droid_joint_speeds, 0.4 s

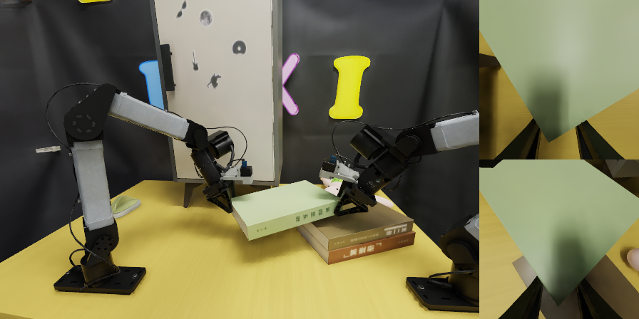R joints 41 56 36 -34 -17 -28, 165 -195 119, 24 58 -78, 95 -29 7, 47. L joints -47 93 66 -45 21 47, 197 105 108, -6 -45 -89, -99 12 1, 46. Camera -411 -2 414, 96 12 -26, 11 -99 -5

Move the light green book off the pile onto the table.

[0.50, 0.38, 0.19, 0.32, 0.34, 0.43, 0.52, 0.30, -0.37, -0.34, -0.17, 0.11, 0.29, 0.52]
